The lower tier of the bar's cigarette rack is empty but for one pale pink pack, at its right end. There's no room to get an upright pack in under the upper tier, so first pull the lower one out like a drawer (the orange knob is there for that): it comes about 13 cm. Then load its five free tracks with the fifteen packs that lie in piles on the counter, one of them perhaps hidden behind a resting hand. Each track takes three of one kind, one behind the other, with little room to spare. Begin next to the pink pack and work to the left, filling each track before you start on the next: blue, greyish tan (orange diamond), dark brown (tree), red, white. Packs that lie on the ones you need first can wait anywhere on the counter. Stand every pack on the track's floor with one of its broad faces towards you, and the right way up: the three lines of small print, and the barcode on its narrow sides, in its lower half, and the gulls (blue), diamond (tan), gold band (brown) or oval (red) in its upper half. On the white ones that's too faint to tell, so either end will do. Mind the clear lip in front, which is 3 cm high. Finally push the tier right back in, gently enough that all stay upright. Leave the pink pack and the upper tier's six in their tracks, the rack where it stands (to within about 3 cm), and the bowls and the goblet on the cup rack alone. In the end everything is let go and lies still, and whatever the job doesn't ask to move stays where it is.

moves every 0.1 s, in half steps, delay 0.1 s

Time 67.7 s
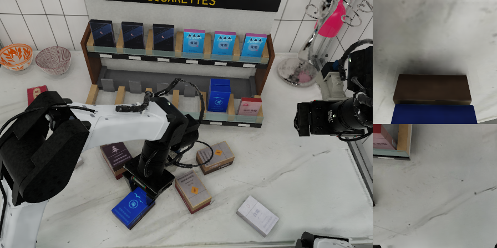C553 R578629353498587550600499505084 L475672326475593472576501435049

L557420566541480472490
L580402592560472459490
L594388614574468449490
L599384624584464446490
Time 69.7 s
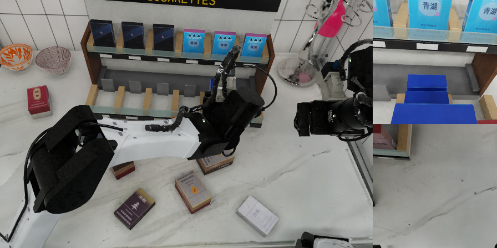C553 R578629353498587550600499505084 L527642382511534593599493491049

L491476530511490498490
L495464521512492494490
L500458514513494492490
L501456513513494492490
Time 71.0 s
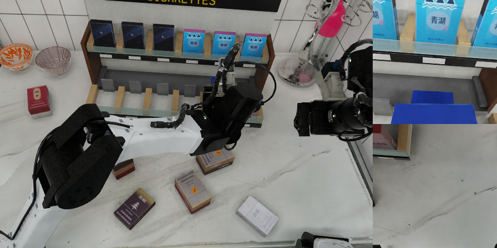C553 R578629353498587550600499505084 L526640387507529595600493495049

hold
L501504498
L501504498
hold
hold
L501504498
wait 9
L499506497
L498508496
L498512496498500503490
L497516498
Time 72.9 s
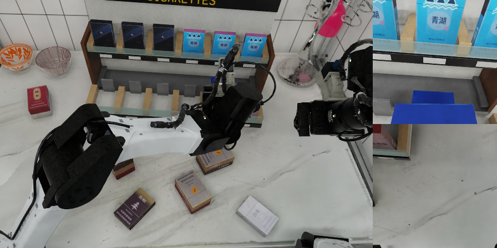C553 R578629353498587550600499505084 L526640387506529596600493495049

L498520499498500503490
L499530497497500505490
L501542498495500507490
L501552498494500508490
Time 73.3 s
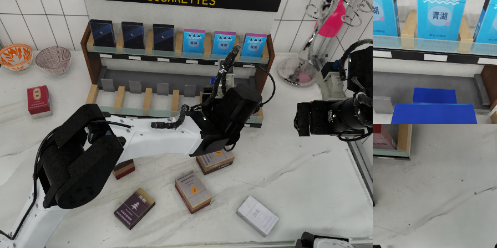C553 R578629353498587550600499505084 L525642387506530595600494495049

L500558500493500510490
L501558498493500510490
L504554501493500510490
L503550502493500510490
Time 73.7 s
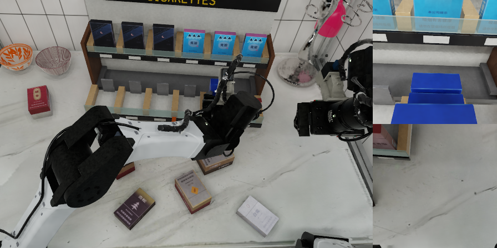C553 R578629353498587550600499505084 L526649387505533594600498496049

L505538503494500505490
L507520505
L507502505
L507498505
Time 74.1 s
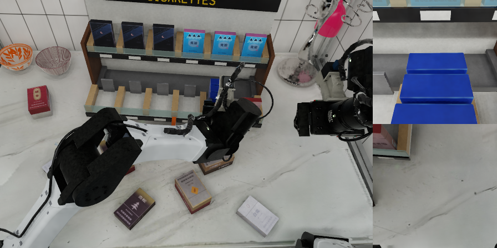C553 R578629353498587550600499505084 L526655387503536593600503495049

L504500505
L504500505
L504498505
L502498504
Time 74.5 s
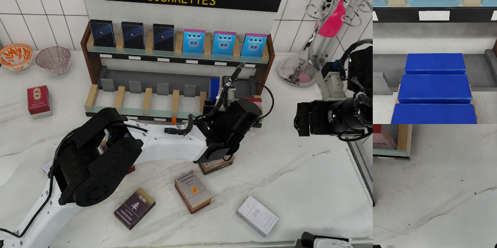C553 R578629353498587550600499505084 L526655387504536593600503495049

hold
hold
hold
hold
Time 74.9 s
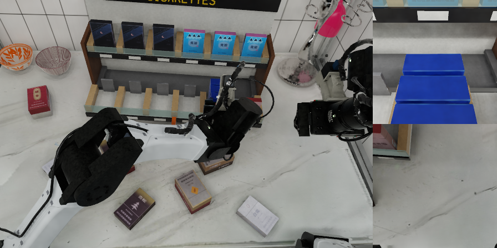C553 R578629353498587550600499505084 L526655387504536593600502495049

hold
hold
L501500498502500501527
L500500500502500501527
L500500500502500501518
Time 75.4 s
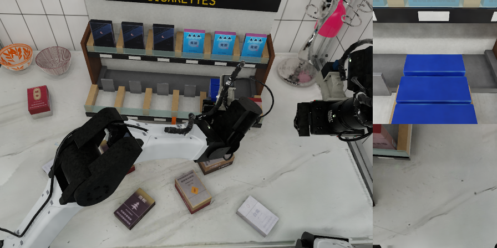C553 R578629353498587550600499505084 L526655387504536593600502495066

hold
hold
hold
hold
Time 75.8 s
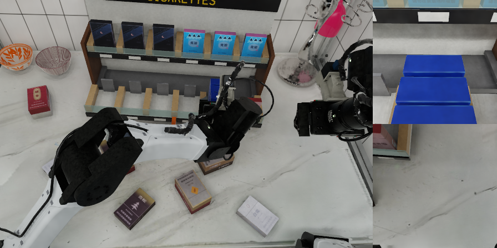C553 R578629353498587550600499505084 L526655387504536593600501495075

hold
L498498499
L498494499
L492480494497498501500
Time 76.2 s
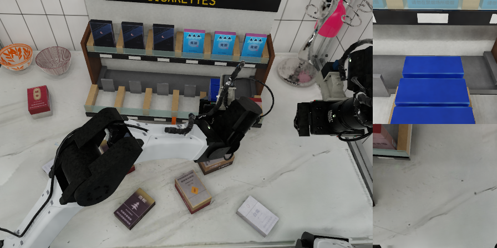C553 R578629353498587550600499505084 L526655388504535593600501495075

L486464493
R503504495497510501500 L465430483492494502500
R507508490493522500500 L449392475489490502500
R496518481482540502500 L429342466485488497500
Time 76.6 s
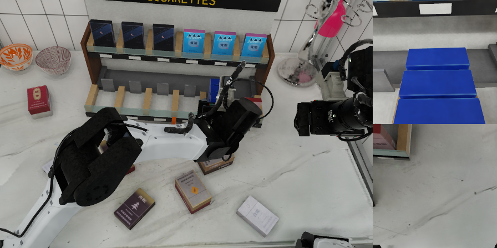C553 R578629353499587550600499503084 L524656386502539592600506495075

R482526470472556505500 L415306461484486491500
R453534473462564510500 L393310458478490490500
R437532476457572514500 L378340455472494491500
R424530484453576516500 L353398449463502497500
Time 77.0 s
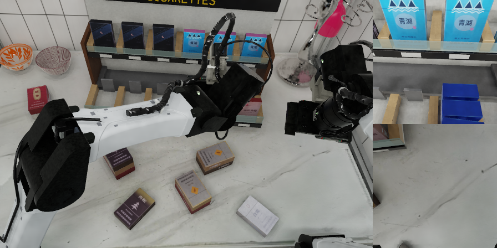C553 R572633351505593537599501484084 L515629382499544590600501500075

R418530489451578518500 L340442443458508500500
R416530495451580522500 L325478433456512504500
R412532498452580528500 L321500425455512505500
R407534497453578533500 L327510417455512505500
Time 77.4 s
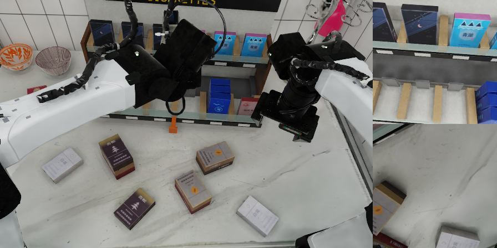C553 R557638354504599513588503452084 L489616377499558582600500501075

R403534496454576539500 L333512414456512504500
R402534505459572542500 L341518410459514503500
R403534518465568544500 L346524406462514503500
R415540524471558538500 L354534405464516502500
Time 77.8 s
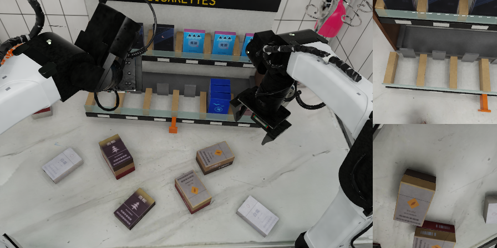C553 R544644357487599496564505424084 L460616369498571570600501502075

R429546526476546532500 L362540405467520502500
R453544511479532520500 L365554407470520501500
R474544499482520512500 L370562410471522500500
R487532486484510506500 L380564417474516499500
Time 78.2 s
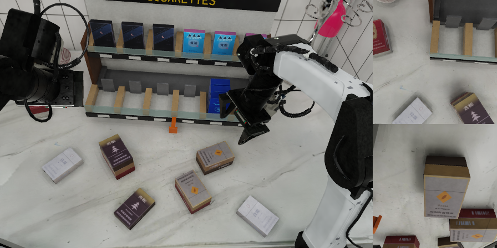C553 R535651362472596492546506411084 L432621358496581559600503502075

R494522484486506503500 L389560426477512499500
R497514486487504501500 L422548441483508496500
R499514484488502499500 L446538451489504495500
R500514483488502499500 L487520467495508494500
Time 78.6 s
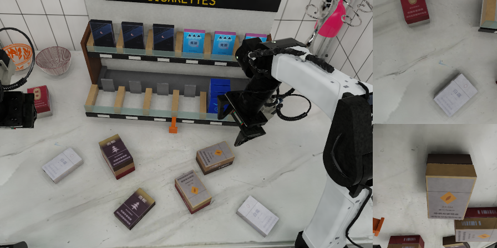C553 R534653362470595492543506410084 L411629350493587550600505507075

R500514483488502499500 L507506476497510493500
R501512484491500499500 L515498481499508494500
R503508485491500499500 L515498481499506494500
R502504489 L514498483501504496500
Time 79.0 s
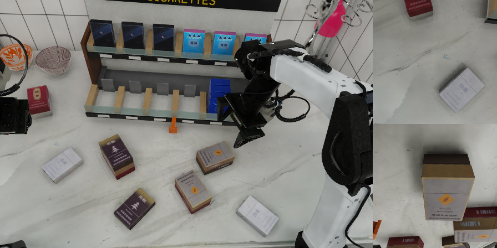C553 R533654362469595490542504410084 L408632348494588547600504505075

R503500492 L514498483501504496500
R501500496 L511498484
R501498498 L509502487
L505506493
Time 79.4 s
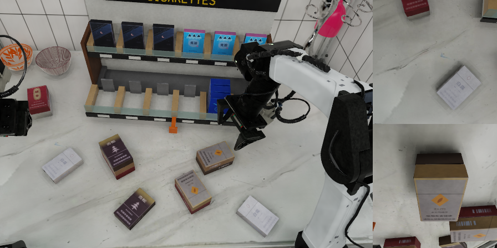C553 R534654360470594487542501409084 L409631346496587548600503503075

L502506497
hold
hold
hold
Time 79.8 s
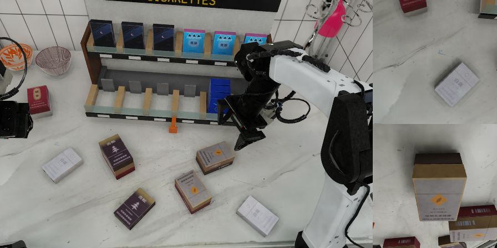C553 R534654360470594486542500409084 L409631345497588547600502503075

R496502509506500502500
R494504515509502501500
R491524520512502504500
R488544521514502505500
R490566510509502504500
R489576505508500503500
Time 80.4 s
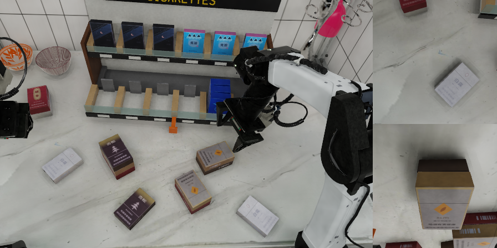C553 R533659361469594488542502409084 L409631345497588547600502503075

R491572503504500501500
R491566499502500501500
R492546502503500499500
R494532501503500499500
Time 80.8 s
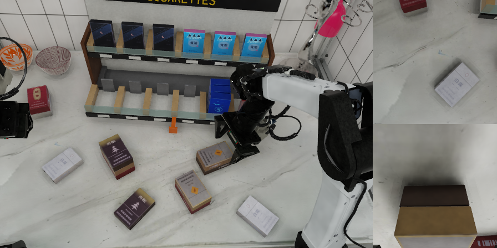C553 R534670359470594487542500409084 L409631345497588547600502503075

R494516505
R494510505
R495508504
R496508502
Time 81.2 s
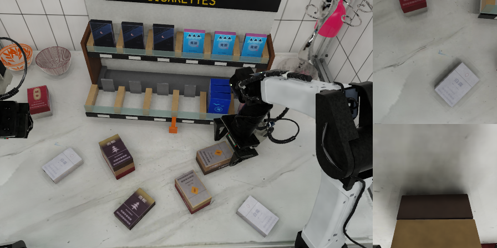C553 R533672359470594487542501409084 L409631345497588547600502503075

R497508501
R497508501
R497506501
R499504502
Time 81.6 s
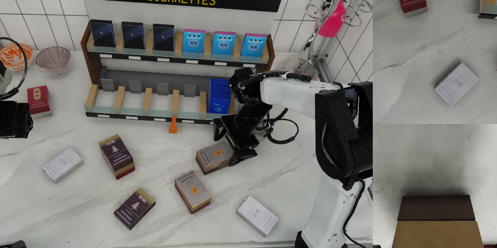C553 R533673359469594488542502409084 L409631345497588547600502503075

hold
hold
hold
hold
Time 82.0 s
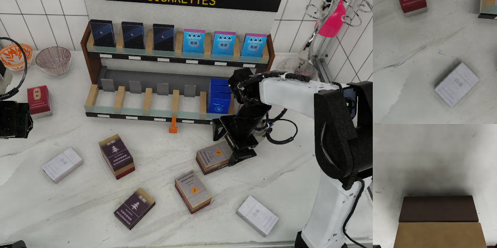C553 R533673359469594488542502409084 L409631345497588547600502503075

R501500498500500500460
R501500498500500500460
R501500498499500502476
R501500498499500502493
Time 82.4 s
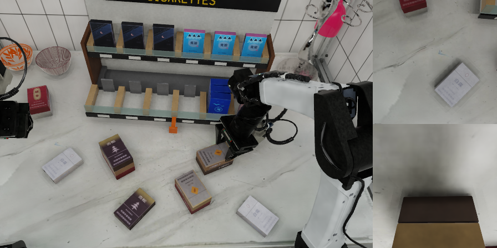C553 R533673359469594488542502409049 L409631345497588548600502503075

R501500498500500500493
R501500498500500500493
R505496493497500498490
R507492490495500497490
R514476483494498488504
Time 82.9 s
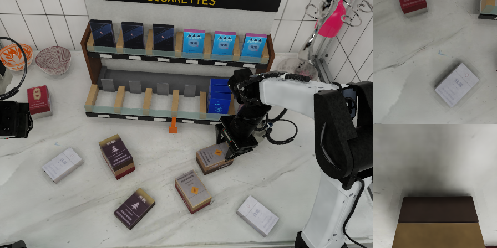C553 R533673359469594488542502409049 L409631345497588548600502503075

R522458479493496478500
R522424481504488462490
R520396492517482451490
R507370500533472442490
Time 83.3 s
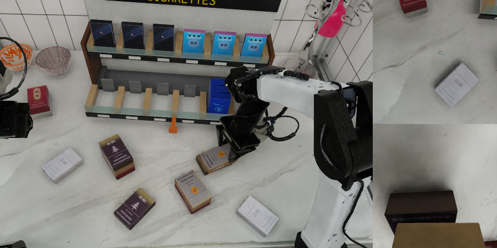C553 R534669357480597484545495411049 L409631345497588548600502503075

R503356502543466437504
R499356509550462435500
R500360514555462434490
R498368535562462438490
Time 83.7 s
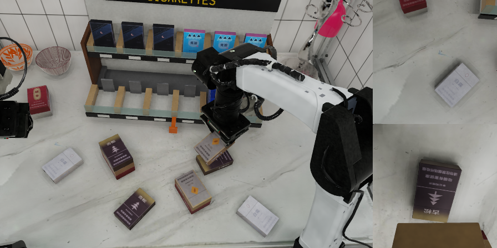C553 R527651357508600504563498422049 L409631345497588548600502503075

R495374553566462439490
R481382577570460444504
R467390594572458448500
R440392614576456457490
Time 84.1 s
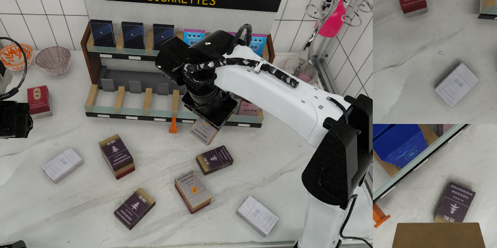C553 R521634363526589538578503438049 L409631345497588548600502503075

R419386631580454468490
R404374643589456484504
R397364643594458494500
R422378624594462501490
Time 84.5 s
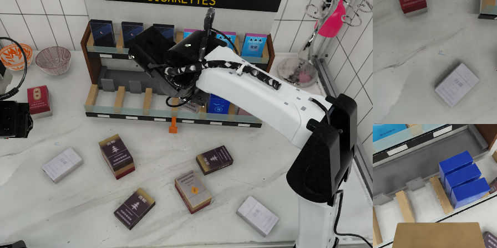C553 R509624379523567570592508462049 L409631345497588548600502503075

R446392603591466505490
R483410578586470509504
R501404569589472515500
R524442560576478513490
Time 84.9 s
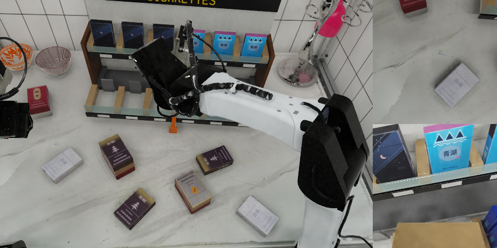C553 R502626391510544589598509485049 L409631345497588548600502503075

R534484553562480509490
R531518543541486504504
R524530539526490501500
R502508536519494504490
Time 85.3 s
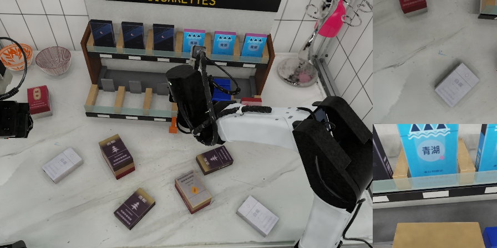C553 R511638396505530595600505493049 L409631345497588548600502503075

R495504525512496504490
R490484518511496505504
R493470514512498508500
R494466513513498509490
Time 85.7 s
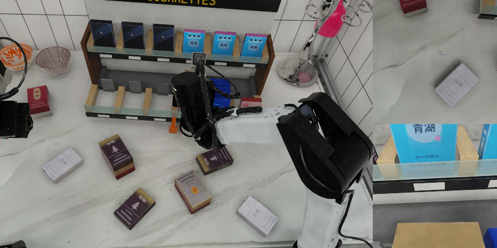C553 R512644399504529596600502495049 L409631345497588548600502503075

R492466512512500511490
R492466512512500511504
R493468510510500510500
R495470511510500510490
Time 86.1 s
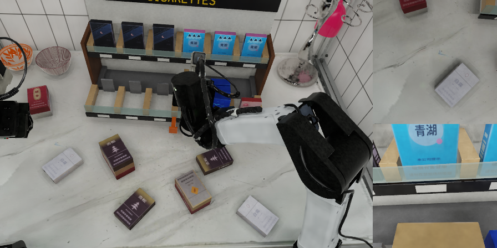C553 R512643399504528596600503495049 L409631345497588548600502503075

R494474508510500507490
R495480507507500505504
R497486505
R498490503502500501490
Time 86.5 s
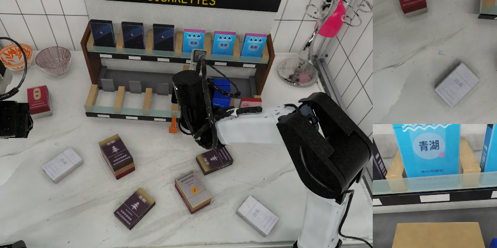C553 R511641400503525597600506496049 L409631345497588548600502503075

R499494502
R500498500500500500504
hold
R500500500498500499490
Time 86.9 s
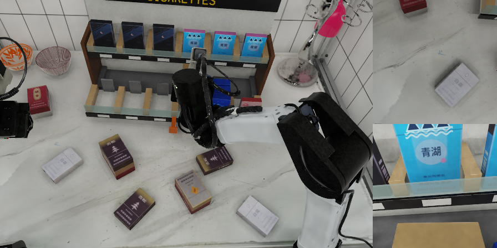C553 R511640400503524597600507496049 L409631345497588548600502503075

hold
R500502500498500499504
R503508499
R504512498497500498490
